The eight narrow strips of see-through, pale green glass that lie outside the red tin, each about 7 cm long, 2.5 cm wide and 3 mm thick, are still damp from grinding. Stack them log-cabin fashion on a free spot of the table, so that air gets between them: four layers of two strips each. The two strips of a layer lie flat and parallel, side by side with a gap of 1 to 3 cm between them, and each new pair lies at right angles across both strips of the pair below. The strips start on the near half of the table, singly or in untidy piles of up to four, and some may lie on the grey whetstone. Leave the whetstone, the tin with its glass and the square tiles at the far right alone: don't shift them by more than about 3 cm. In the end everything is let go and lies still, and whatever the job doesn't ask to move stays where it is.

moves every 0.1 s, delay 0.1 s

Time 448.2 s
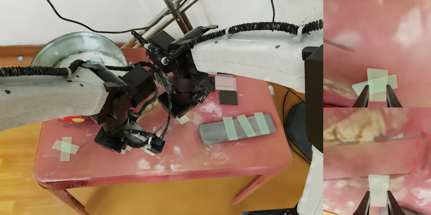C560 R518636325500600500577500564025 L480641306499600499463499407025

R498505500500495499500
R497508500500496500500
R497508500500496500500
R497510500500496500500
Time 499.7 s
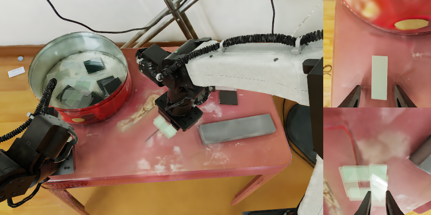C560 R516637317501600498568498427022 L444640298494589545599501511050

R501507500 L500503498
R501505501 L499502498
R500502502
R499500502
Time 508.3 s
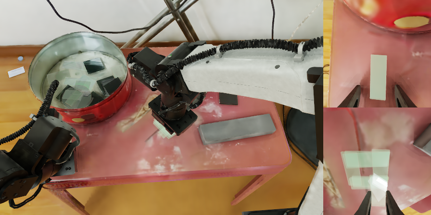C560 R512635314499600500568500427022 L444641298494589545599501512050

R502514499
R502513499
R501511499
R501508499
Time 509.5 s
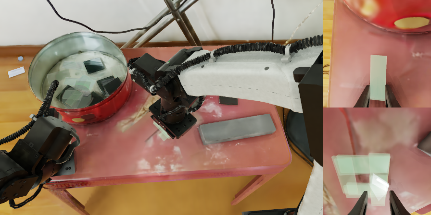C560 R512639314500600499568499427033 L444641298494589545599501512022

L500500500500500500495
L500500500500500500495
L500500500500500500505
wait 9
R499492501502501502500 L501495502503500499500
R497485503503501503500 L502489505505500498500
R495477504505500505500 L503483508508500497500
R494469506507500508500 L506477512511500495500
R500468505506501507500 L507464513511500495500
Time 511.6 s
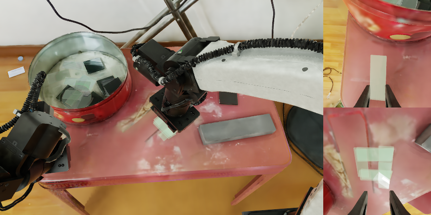C560 R513629316493600506565509425033 L444628300495586551599498513022

R533481499498503498518 L510464506503504499500
R537480498497502498518 L516468507502508499500
R534482497497501498510 L518469511503509498500
R536480498498502498500 L529468517504513497500
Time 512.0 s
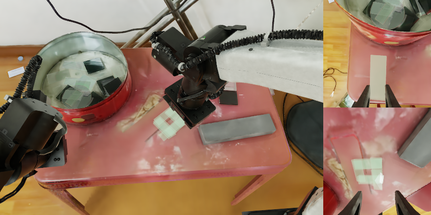C560 R522624318494600506560508421051 L446621300496586550600500509022

R538481496497502498500 L539471519503517497500
R533485495497501498500 L538474517503516496500
R534485496497501498500 L544477519503517494500
R533486495497500498500 L548480521503518494500
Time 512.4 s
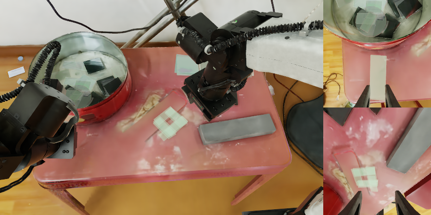C560 R531619320495600505557507418051 L452618303499587549600503497022

R533486495497500498500 L553481523503520494500
R536485496497501498500 L558479526504521492500
R536485495497501498500 L561477528505522491500
R534487494497501498500 L561477528506522491500
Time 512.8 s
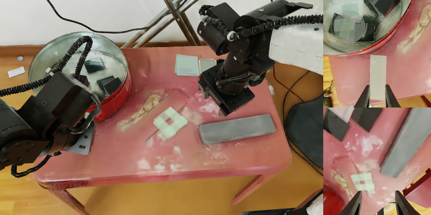C560 R539616321496600505554506416051 L462619306503590544598505481022

R533488494497501498500 L562482528506522491500
R533488494497500498500 L562487527505522491500
R534489494497500498500 L562490527505522491500
R534489495497501499500 L563490528505523490500
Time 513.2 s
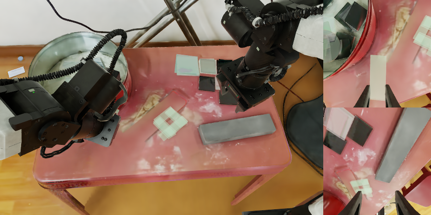C560 R550612322497600503549504413051 L476621311511591539592506462022

R534489495497501499500 L565490528505523490500
R532489495 L565489528505523490500
R534488496498500499500 L566491526504523490500
R537487497498501499500 L564494525504524490500
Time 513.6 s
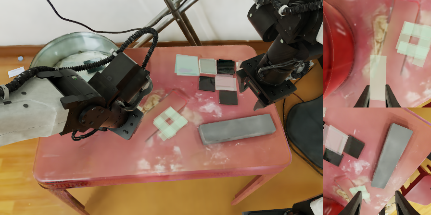C560 R560611322499600501545502411051 L488625317517592534584505445022

R530488497 L553491520504519490500
R527488498499500499500 L548493517504518490500
R526488500500499499500 L545494516504517490500
R524489500 L540500516505514490500
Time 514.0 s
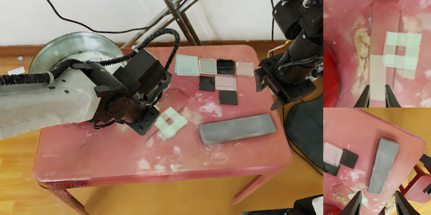C560 R569610322499600498541499409051 L497630320522593529575504433022

R522490500501499499500 L533504513505510490500
R515491499 L528501510505507490500
R509491499 L525501509504506490500
R506491499 L522503507503505491500
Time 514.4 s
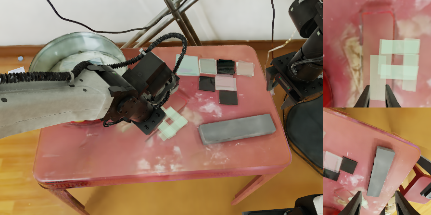C560 R574610323499600498539499408051 L500634322524593529571504430022

R504491498 L521502506503505491500
R504491498 L520501505503504491500
R504491499 L520499506503504491500
R504492499 L521500506503504491500
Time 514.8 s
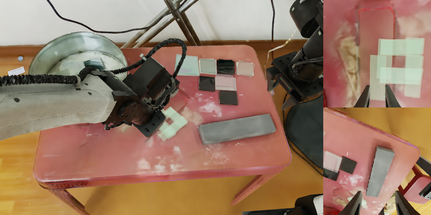C560 R574610323499600498541499409051 L500637321524593529571504429022

R504494500 L520498506503504491500
R503497499 L519498505503504492500
R502500500 L519500504502504492500
L518499504502504493500
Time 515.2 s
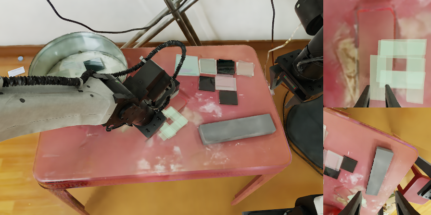C560 R575608322499600499542500409051 L501638322526592530571504429022

L517499503501504493500
L516499502501504494500
L515499501501504494500
L515499501500504494500
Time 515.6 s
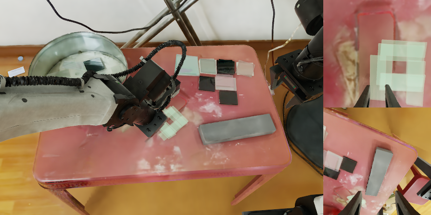C560 R575608322500600499542499409051 L501639323527591531571504429022

L515498501500504494500
L513498500500504495500
L510498500500503496500
L507498500500502497500
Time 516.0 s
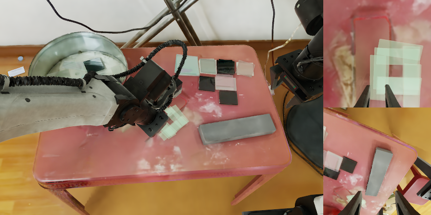C560 R575608322500600499542499409051 L504639323531590531569501428022

L504498500
L502498501
L501498501
L501498502
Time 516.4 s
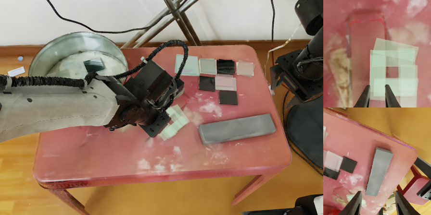C560 R575608322500600499542499409051 L505639323533590530568500427022

L501498502
L501498502
L501498502
L501498501
L501498502
L501498502
L500498501
L500498501
L500498501
L500498501
L500498501
L500498501
R496500500500493500492 L502490503502500499500
R492501500500486500492 L503481504504500497500
R484503501500479500495 L504471505506500495500
R477505501500474500500 L504462505507500493500
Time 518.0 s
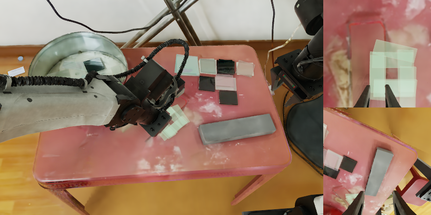C560 R575608323500600500546500411044 L505638323533589530568500427022

R471508502500471500500 L499459503507499494500
R468511502499471500500 L493460500506499495500
R467515502498471500500 L482467494503499497500
R466517502498471499500 L470474488
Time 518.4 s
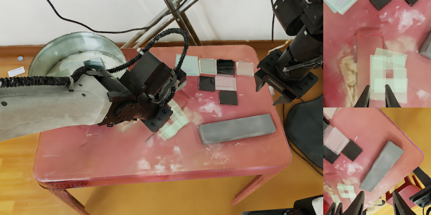C560 R564609323500600501571501430043 L506628324539585536568500427022

R466517503499471499500 L459478482499500502500
R466517503499472500500 L453480480498500503500
R477513503499479500500 L461485486
R477514503499479500500 L461487484498500502500
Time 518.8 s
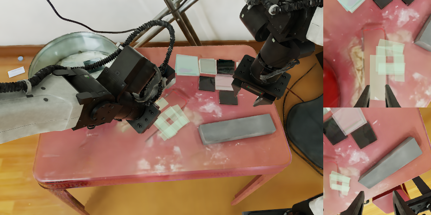C560 R555613324500600500586500449043 L498622320538585536568501427022

R473514503500477500500 L458489480497501502500
R476512503500481500500 L464493482497500502500
R474514504500479500500 L462490482
R472514505500478500500 L461491480498501502500
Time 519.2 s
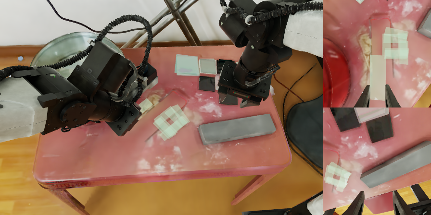C560 R548617324500600499594500467043 L489619317537586535568501427022

R465517506500473500500 L452494476496501502500
R462518506500471500500 L450493475497501502500
R462518507501471501500 L451492473497501502500
R463519507501471501500 L452491471496502503500
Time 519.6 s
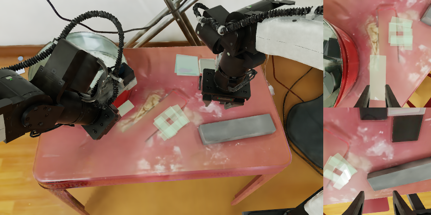C560 R538622324501600498600499494043 L475615312536587535569501428022

R473513506501479501500 L465495477496502502500
R473514506501479501500 L466500476495502502500
R474514506501479501500 L467507474495502502500
R474514505501480501500 L468507475495502502500
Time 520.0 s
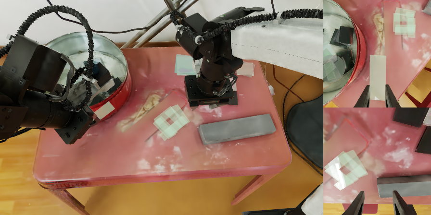C560 R530626325501600499599499515043 L465612308534588534569501428022

R476515504500480501500 L472506477496502501500
R479513503500482500500 L477506480497502501500
R481511504500483501500 L478508480496502501500
R483510503500485501500 L482507482497502501500
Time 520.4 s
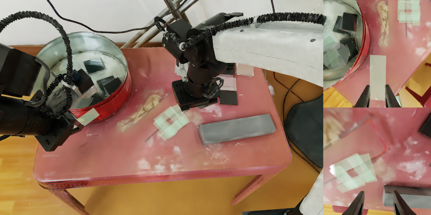C560 R524630326501600499595499531043 L458612305533588533569501428022

R487509502500487500500 L486508484497502500500
R488508502500488500500 L489510485497502500500
R489508501500488500500 L490512486
R489508501500488500500 L490512487
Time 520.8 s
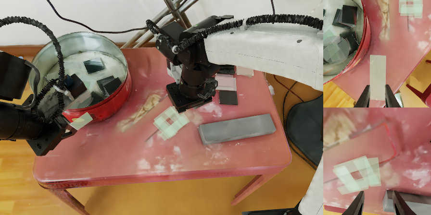C560 R522631326501600499591500541043 L455614303533589531568501427022

R490508501500488500500 L490511487
R490507502500489500500 L492508489
R492506502500492500500 L495505491
R493505502500494500500 L496502493
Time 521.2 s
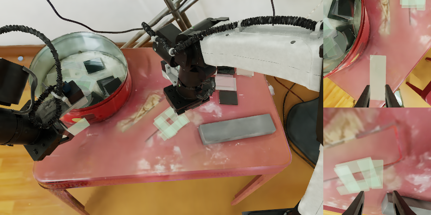C560 R521632326501600499587500548043 L454616302532590530568500426022

R494505501500496500500 L497502494
R494505501500497500500 L497502494
R494505500 L497502494
R495504500 L497501495
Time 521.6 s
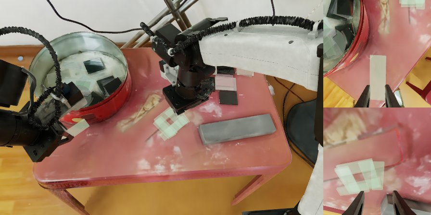C560 R520633326501600500586499550043 L453617301533590530568500426022

R497502500 L499501497
L499501498
L500501499
hold
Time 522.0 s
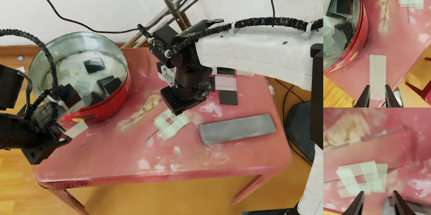C560 R519634326501600500586499551043 L453617300534589530568499426022

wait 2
R500505500
R500509500
R501512500
R502513499499501500500
R503514498
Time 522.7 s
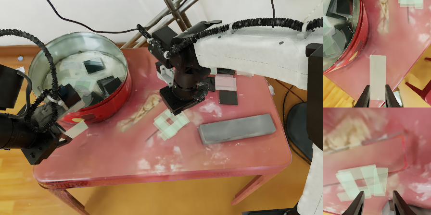C560 R518635327500600501586500551043 L453617300534589530568499426022

R505516496
R506517495498502499500
R507515495497502499500
R506511495498502499500
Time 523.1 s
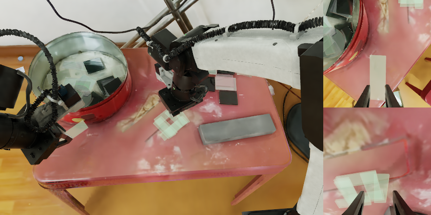C560 R518638328500600501586500551043 L453617300534589530568499426022

R506508495498502499500
R507507494498502499500
R508507494497502498500
R508507494497502498500
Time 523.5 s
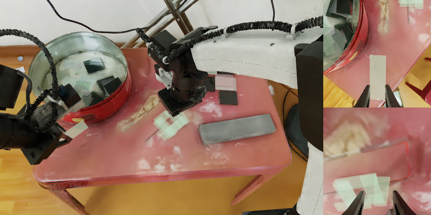C560 R518639328499600501586500551043 L453617300534589530568499426022

R506505494
R504504495
R502502497
hold
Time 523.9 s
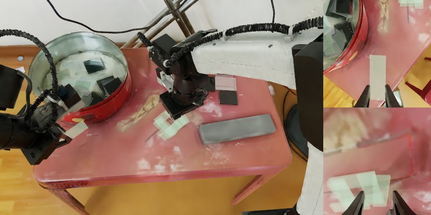C560 R519640327501600500586499551043 L453617300534589530568499426022

hold
R500500499499501500473
R500500499500500500473
R500500499500500500486
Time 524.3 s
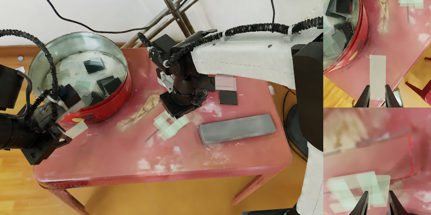C560 R519640327501600500586499551022 L453617300534589530568499426022

R500499499500500500495
R500499500500500500495
R500499499500500500495
R500499499500500500505
R500499499
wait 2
R499492502501500502500
R498485503503500503500
R497484501501493502500
R496483500500486500500
R496483499500479500500
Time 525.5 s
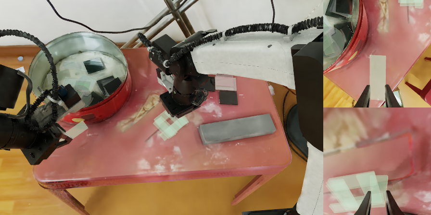C560 R519640326501600499585499553022 L453617300534589530568499426022

R494484500500476501500
R495486501501481502500
R495487501501486502500
R494487502502491502500
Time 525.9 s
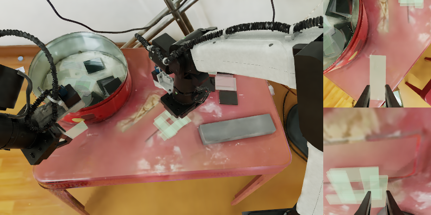C560 R520639326502600498576500565022 L453617300534589530568499426022

R494488502502494502500
R493487502502495502500
R493487502502496502500
R494488503502496502500
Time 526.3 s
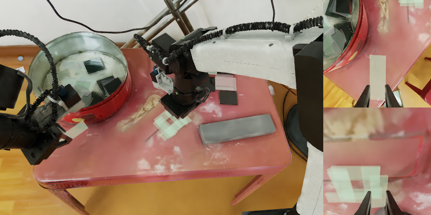C560 R519638326502600498573500568022 L453617300534589530568499426022

R496491502502498502500
R498493501
R499494501
R499496501
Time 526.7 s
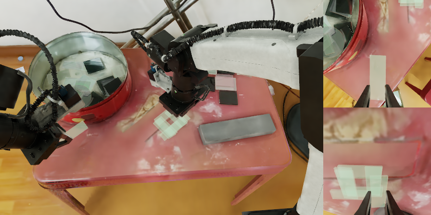C560 R518636326501600499572500569022 L453617300534589530568499426022

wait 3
R499503501
R499507500
R499509500
R499512500
R499515500
R499516500
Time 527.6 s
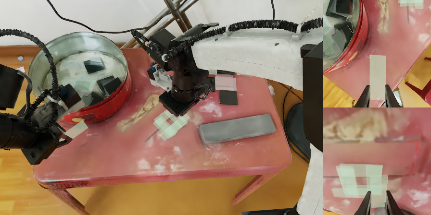C560 R518636326501600500572500569022 L453617300534589530568499426022

R500516500
R501515499
R501515498
R502515498
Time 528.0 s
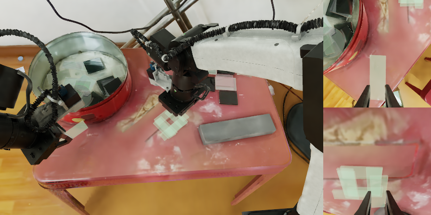C560 R518636327500600501572500570022 L453617300534589530568499426022

R502515498
R502513498
R501510499
R500508500
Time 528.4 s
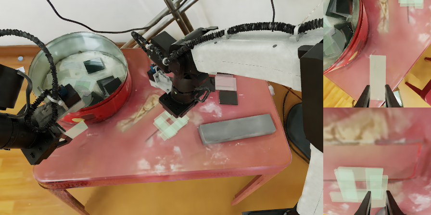C560 R518638327500600501572499570022 L453617300534589530568499426022

R501507499
R501505499
R501502499
hold
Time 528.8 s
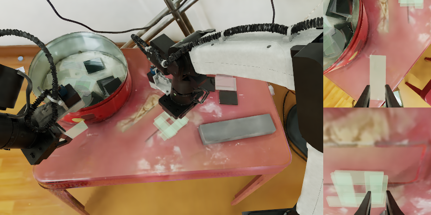C560 R518640327500600500572500570022 L453617300534589530568499426022

hold
R501500499499500500514
R501500499499500500511
R501500499499500500507
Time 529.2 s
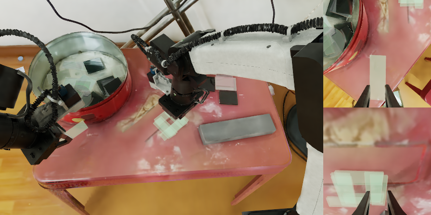C560 R518640327500600500572500570034 L453617300534589530568499426022

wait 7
R499492501501500501500
R497485503503500503500
R496477504505500504500
R495468506507500506500
R494468505507493506500
R495470503506485505500
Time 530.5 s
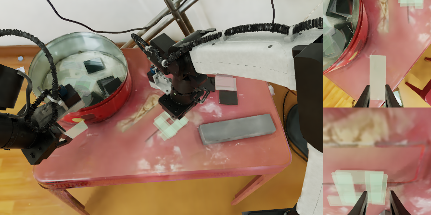C560 R517637327499600502571499570034 L453617300534589530568499426022

R496476499504478504500
R496480496502474502500
R495480494501472502509
R494480492501470502509
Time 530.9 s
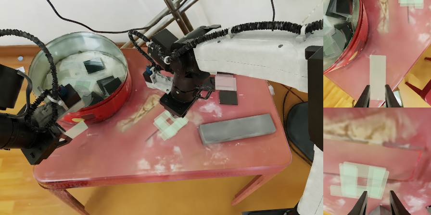C560 R518636326499600501556500583037 L453617300534589530568499426022

R492479491502469503505
R490479491502468503500
R490479491502468504500
R491479491502468504500
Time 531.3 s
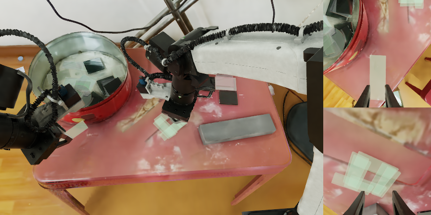C560 R517636323500600499530501595042 L453617300534589530568499426022

R491480491503468504500
R492480491503468503500
R492481490503468503500
R494483489502468502500
